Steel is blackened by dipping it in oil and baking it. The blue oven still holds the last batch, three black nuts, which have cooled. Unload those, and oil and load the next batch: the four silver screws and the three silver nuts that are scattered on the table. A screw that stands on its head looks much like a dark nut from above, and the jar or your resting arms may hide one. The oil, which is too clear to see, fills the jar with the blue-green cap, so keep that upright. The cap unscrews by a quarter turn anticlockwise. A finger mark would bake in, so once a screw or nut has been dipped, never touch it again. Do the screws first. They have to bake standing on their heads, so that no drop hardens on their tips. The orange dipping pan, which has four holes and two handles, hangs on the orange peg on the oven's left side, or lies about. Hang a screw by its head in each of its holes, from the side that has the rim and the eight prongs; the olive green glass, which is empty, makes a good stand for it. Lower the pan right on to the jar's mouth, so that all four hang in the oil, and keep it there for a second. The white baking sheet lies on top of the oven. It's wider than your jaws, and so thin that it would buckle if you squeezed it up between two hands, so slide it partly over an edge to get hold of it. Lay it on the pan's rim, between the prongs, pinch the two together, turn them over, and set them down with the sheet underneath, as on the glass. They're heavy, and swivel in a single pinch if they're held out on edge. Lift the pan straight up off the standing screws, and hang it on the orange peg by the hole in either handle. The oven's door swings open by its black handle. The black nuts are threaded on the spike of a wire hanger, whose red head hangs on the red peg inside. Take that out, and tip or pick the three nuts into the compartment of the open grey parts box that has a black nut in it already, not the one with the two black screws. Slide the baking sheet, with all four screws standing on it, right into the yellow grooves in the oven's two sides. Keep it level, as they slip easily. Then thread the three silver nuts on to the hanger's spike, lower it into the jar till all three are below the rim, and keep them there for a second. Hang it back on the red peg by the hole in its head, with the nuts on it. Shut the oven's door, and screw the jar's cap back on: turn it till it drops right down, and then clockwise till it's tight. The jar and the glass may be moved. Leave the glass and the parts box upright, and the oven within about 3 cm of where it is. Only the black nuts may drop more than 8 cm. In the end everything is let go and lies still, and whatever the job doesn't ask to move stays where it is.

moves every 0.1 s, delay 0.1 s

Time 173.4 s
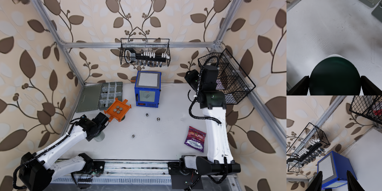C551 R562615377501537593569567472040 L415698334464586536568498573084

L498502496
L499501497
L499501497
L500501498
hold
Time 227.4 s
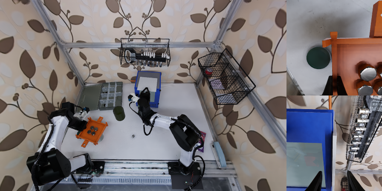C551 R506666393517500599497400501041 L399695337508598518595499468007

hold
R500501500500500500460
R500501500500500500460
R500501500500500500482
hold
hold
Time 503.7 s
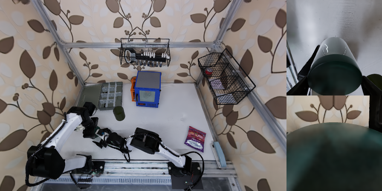C551 R413717329407515533533499594084 L416699331499600500498500600084

L500501499499529500490
L500501499499531500490
L500501500500532500490
L500501500500524500490
L500501500500516500490
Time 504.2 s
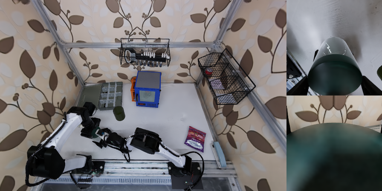C551 R413717329407514533533499594084 L416699331499600500529500596084

L500501500500509500490
L500501500500505500490
hold
hold
hold
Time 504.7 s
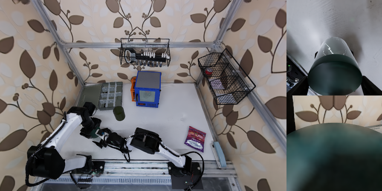C551 R413717329407514533533498594084 L416699331500600500539500592084

L500501500500500500514
L500501500500500500511
L500501500500499500510
hold
L500501498
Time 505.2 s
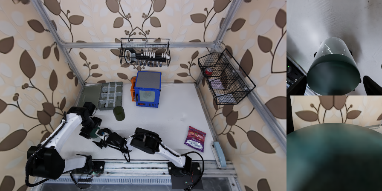C551 R413717329407515533533498594084 L416698332500600501540499592093

L500501498
L500501499
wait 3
L501501499499486500500
L501501499499473500500
L500501500499462500500
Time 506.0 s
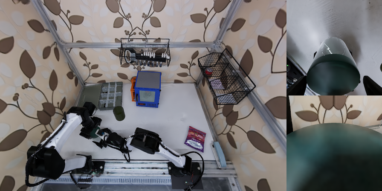C551 R413717329407515533533498594084 L416698332500600501530499595093

L500501500499457500500
L500501500499467500500
L500501500500479500500
L500501501500489500500
L500501501500495500500
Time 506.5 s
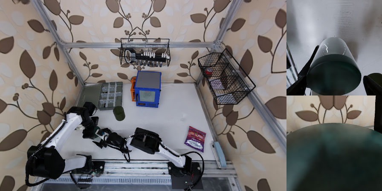C551 R413717329407515533533498594084 L416699332499600501496499600093

hold
hold
hold
hold
L500500500499500500460
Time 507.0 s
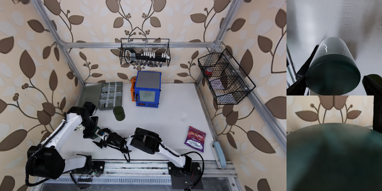C551 R413717329407515533533498594084 L416699332499600501492499600093

L500500500500500500460
L500500501500501500460
L500500501500501500460
L500500501500500500460
hold
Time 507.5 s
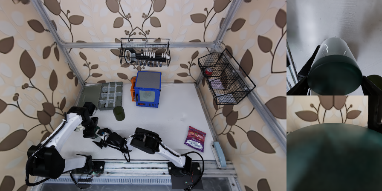C551 R413717329407515533533499594084 L416699331499600500492500600085

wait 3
L500500500500510500490
L500500500500519500490
L500500500500527500490
L500500500500531500490
L500500500500534500490
L500500500500536500490
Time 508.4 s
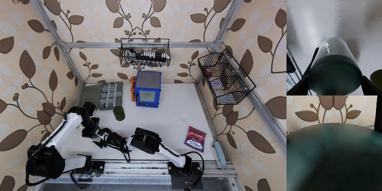C551 R413717329407515533533499594084 L416699332499600500513500599085

L500500500500538500490
L500500499500539500490
R499500498 L500500499500533501490
R497500494499496501490 L499500497499529502490
R496500491498494501490 L498500495498527503490
